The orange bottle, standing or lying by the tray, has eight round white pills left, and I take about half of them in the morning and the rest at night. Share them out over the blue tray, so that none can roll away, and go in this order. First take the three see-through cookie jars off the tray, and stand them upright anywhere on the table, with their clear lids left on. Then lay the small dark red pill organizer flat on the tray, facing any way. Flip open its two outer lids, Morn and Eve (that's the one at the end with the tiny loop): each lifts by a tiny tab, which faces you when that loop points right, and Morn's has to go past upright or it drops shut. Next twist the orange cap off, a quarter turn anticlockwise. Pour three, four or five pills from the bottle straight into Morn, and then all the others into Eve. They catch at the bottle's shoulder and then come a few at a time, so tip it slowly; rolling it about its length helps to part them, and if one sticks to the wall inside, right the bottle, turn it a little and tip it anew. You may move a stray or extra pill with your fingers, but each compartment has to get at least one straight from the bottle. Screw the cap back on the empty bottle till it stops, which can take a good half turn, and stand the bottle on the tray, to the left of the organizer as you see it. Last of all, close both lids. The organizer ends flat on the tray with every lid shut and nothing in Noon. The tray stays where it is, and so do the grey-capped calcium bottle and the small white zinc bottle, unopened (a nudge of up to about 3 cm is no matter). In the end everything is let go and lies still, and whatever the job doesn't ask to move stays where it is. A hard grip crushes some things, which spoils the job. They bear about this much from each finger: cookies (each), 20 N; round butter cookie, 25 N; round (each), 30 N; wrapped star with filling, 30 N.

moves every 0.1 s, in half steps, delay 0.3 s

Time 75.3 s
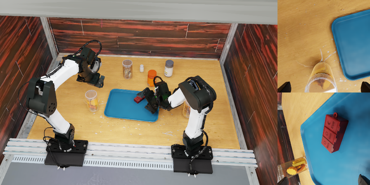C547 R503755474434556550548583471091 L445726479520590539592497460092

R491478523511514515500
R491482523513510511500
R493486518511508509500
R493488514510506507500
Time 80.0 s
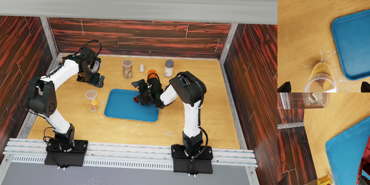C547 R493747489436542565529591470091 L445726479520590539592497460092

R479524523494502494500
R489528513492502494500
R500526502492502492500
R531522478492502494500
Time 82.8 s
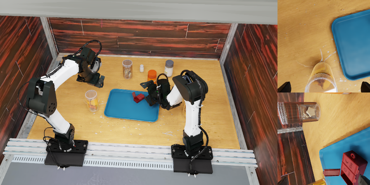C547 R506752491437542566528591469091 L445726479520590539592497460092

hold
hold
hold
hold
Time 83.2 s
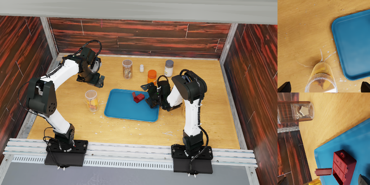C547 R507755489437544565530590468091 L445726479520590539592497460092

hold
R498504506500508500500
R495508512500514500500
R491508517498512500500
R487504521498510502500
R485492525502508502500
R484488527502506502500
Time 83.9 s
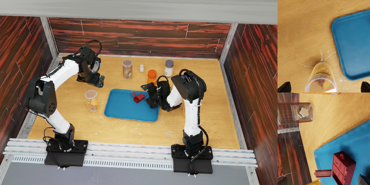C547 R507756490439544566530590468091 L445726479520590539592497460092

R485486521
R489488517
R493490510
R492492508
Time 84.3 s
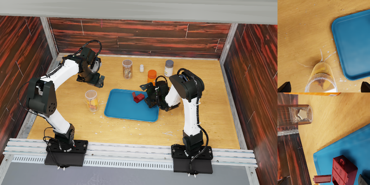C547 R505756492440544567530590468091 L445726479520590539592497460092

R492488508
R491480511
R491476511
R491472511
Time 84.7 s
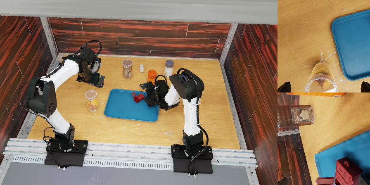C547 R505756493440544567530590468091 L445726479520590539592497460092

R491466511
R489460513502504504500
R487458513504504504500
R487458515504504504500
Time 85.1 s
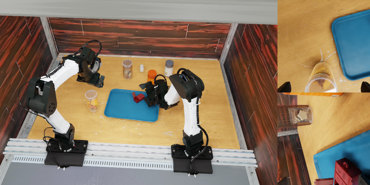C547 R505757493441545566530589466091 L445726479520590539592497460092

R489462513502504504500
R491464513502504504500
R498466500502504504500
R506470492502504504500
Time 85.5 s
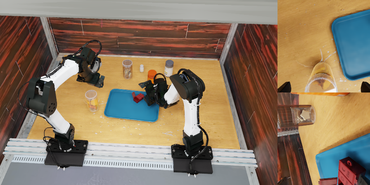C547 R504755494441545566530589466091 L445726479520590539592497460092

R503478490502504504500
R501492490
R490494503
R481490511
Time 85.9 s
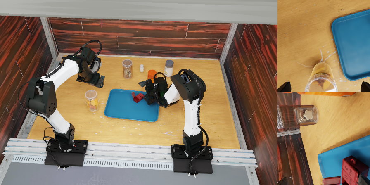C547 R504753494440545567530589467091 L445726479520590539592497460092

R475486515
R475482521
R477472523502504504500
R479470521
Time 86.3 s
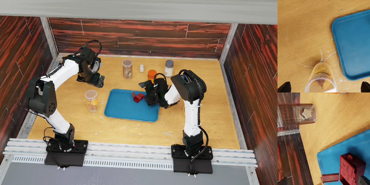C547 R504753493440545566530589466091 L445726479520590539592497460092

R479474519
R479474519
R477476525
R476480527
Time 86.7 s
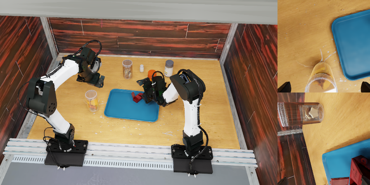C547 R501750495440543567529590468091 L445726479520590539592497460092

R474488532
R472498532496506500500
R479506521494506498500
R487506511494506498500
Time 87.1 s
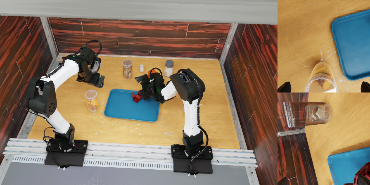C547 R498747498439542567528591469091 L445726479520590539592497460092

R504496494496504498500
R515490485
R526488462
R531484448
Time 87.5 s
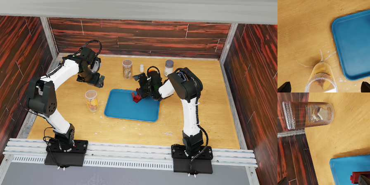C547 R495747501440542568529591469091 L445726479520590539592497460092

R522474457
R516470467
R512472473504504504500
R514478471
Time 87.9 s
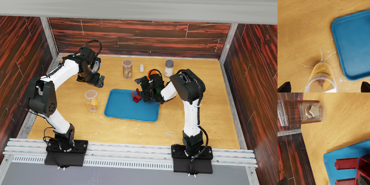C547 R499749495441546566530589466091 L445726479520590539592497460092

R513474477504504504500
R507472484504504504500
R505470486504504506500
R505472486504504504500
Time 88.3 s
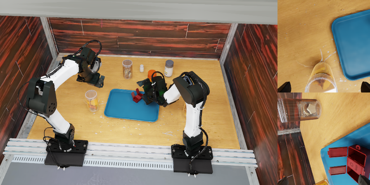C547 R502749490441546566531589465091 L445726479520590539592497460092

R507476484504504504500
R505476484504504504500
R503478490504504504500
R500478494504504504500
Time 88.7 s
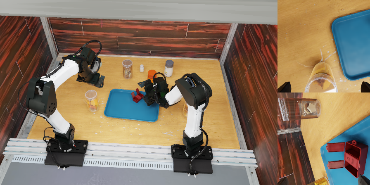C547 R503748488441546566530589466091 L445726479520590539592497460092

R498478500504504504500
R498478500504504504500
R498478500504504504500
R498478500504504504500
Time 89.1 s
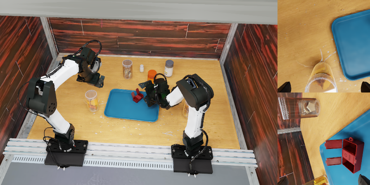C547 R504748486441546566530589466091 L445726479520590539592497460092

R498480500
R500488500
hold
hold
R500504498
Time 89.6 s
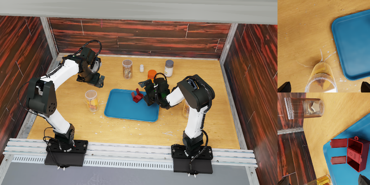C547 R503745486441543568529590467091 L445726479520590539592497460092

R500504498
hold
R516494495499490486492 L523500511502502500495
R534484492500482474492 L543502522504506500495
R539478490500478466493 L566504534504508498494
R540476492502476466500 L583504545506510498494
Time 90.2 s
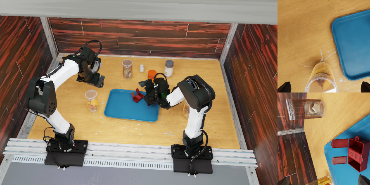C547 R504745486442544568529590467090 L445726479520590539592497460091

R529488488500472464500 L587500551508508496500
R519502485496476472500 L562498540508504498500
R521502485494478472500 L562496540508504496500
R521494487496476472500 L567498542508504498500
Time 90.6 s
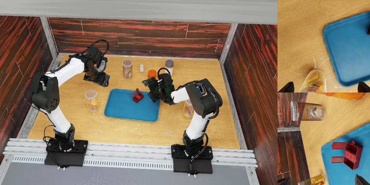C547 R510740485443549566541586471082 L454727483523590538589497455083

R527482490498476470500 L583500547508508496500
R522480495501480476500 L566504538506506498500
R521484489501478476500 L566504536506506498500
R525488485498476474500 L570502540506506498500
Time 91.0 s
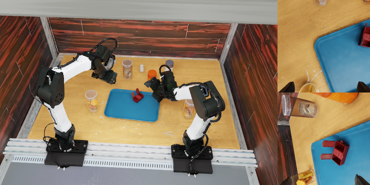C547 R514740483445558560555579474082 L465727488526588540587497451082

R531484486498476472500 L587502545508508496500
R523480491501480478500 L568504536506506498500
R521480489501478476500 L566506534506506498500
R525482487498476474500 L570506538506508498500
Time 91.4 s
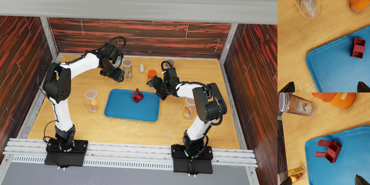C547 R519739482448564557566572479082 L475727494529587540584497447082

R531478488498476472500 L585506545506510498500
R525480490499480478500 L570508534504508498500
R525480487499480478500 L570510532504508498500
R527482484499478476500 L572510532504510498500
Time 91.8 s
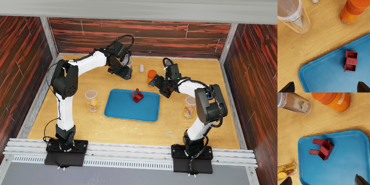C547 R523736481452570553576563484082 L486728499532585541582497443082

R533476486498478472500 L586510539506512498500
R527478490501480478500 L568514526504510500500
R531478488500480474500 L567518522502512502500
R539478484498478470500 L572516526502512502500
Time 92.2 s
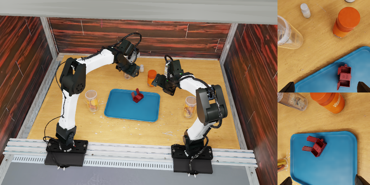C547 R527735480456575549583554491082 L496727505536583543580496440082

R539476486500478470500 L572516528502512500500
R547470485500476466500 L563524518500512502500
R553472481500472460500 L550528507496512506500
R561468478499470454500 L543526508496510506500
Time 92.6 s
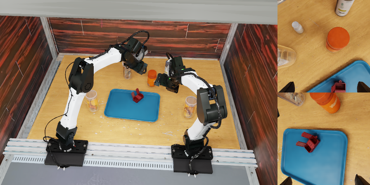C547 R531732478461580546590544499082 L508727511540580544577497436082

R559470479497470454500 L536524504496508504500
R547480479496474464500 L524528495496506506500
R541486480494478468500 L514528491494506506500
R537490480494480472500 L511528489494506506500
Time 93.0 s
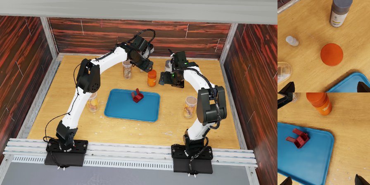C547 R539727477471585544596527511082 L515727515542579545575498433082

R533488484494482474500 L510526491496506504500
R531486488495486478500 L510524491496504504500
R525486490495488482500 L510526491496504504500
R523488491495490484500 L508526494496504504500
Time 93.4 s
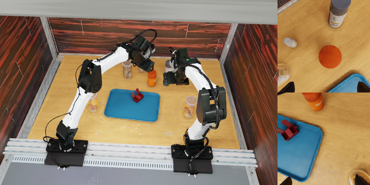C547 R544725475479588542597514519082 L516727515542579544574498433082

R523490491495490486500 L506520494
R523490491495490486500 L504508496
R520488493497492488500
R512490495498494492500 L500496500
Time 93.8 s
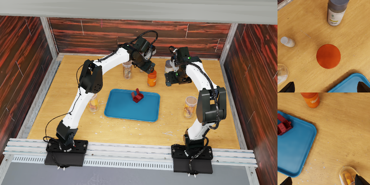C547 R548723474485590541597504526082 L517730515541580543573499432082

R508492496498496496500 L500496500
R506492498 L500494500
R504490498 L500494500
R504490498 L500496500
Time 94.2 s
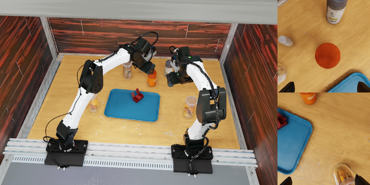C547 R550723474489591540596499528082 L517731514541581542573499431082

R504492498 L500494500
L500494502
R500504498 L500494502
L500496502
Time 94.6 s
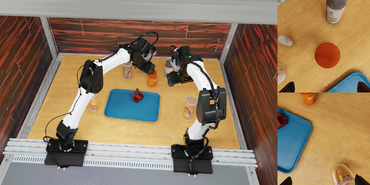C547 R551722474489591541596498529082 L517731514541581542573499431082

hold
hold
hold
L513524509
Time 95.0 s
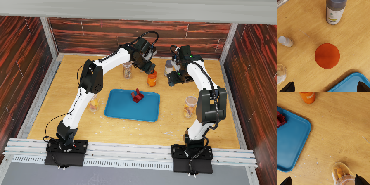C547 R551722473489591540596498529082 L518730514541581542573499431082

L525548519
L527550518
L529560522
L527552520
L530538526
L525526521
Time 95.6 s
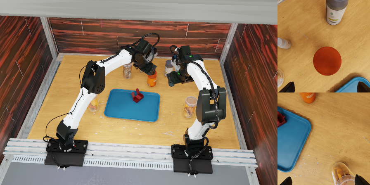C547 R551722473489591539596498529082 L520736516541581541572499431082

L521524519
L519522515
L517522515
L515524513
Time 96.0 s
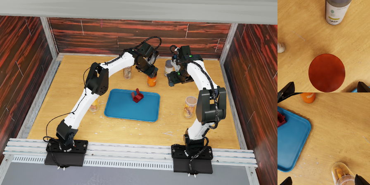C547 R551722473489591539596498529082 L522742519541582541572499431082

L515526511
L515524511
L515524511
L513520509
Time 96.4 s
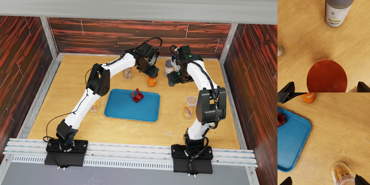C547 R551722473489591539596498529082 L524744520541581541572499431082

L510516507
L506514504
L506512504500498500492
L504512502500498500492
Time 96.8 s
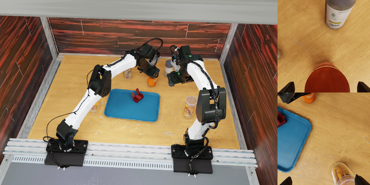C547 R551722473489591540596498529082 L525746522541581542572499431082

L504512502500498500484
L502514500498500500484
L502512500500498500484
L502510500500498500484
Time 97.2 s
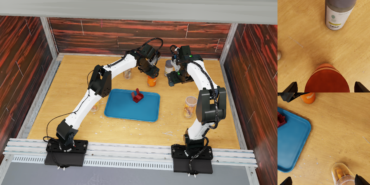C547 R551722473489591540596498529082 L526746522542580542572499431072

L500504502500498500484
L500504500500500500484
L498504500500500500484
L498504500500500500492
